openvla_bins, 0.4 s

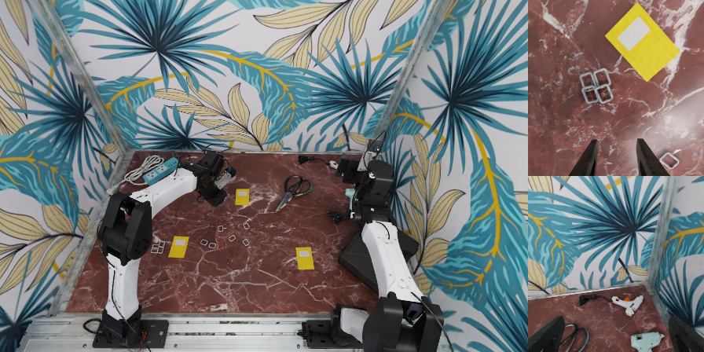R 292 -53 784, 15 -63 76, 99 15 -7, 92. L -175 86 972, 13 38 92, 75 57 -34, 34. Camera 882, 2 -63 -77

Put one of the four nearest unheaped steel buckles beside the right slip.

129 125 126 128 128 130 255 124 164 102 114 157 202 99
